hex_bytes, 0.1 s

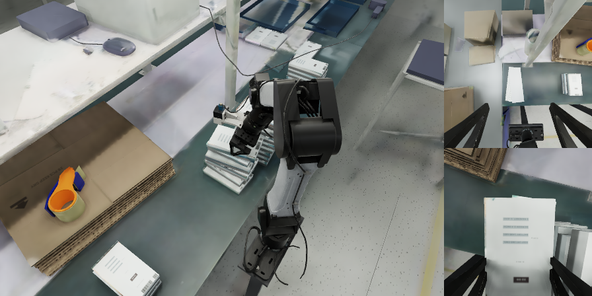R 58 671 571, -35 93 15, 36 -1 93, 84. L -468 412 -116, -40 87 30, 58 -1 81, 94. Camera 834, 1 77 63, 100 -1 0

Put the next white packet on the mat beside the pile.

8247B98128007FD8092EA800800800800800800000
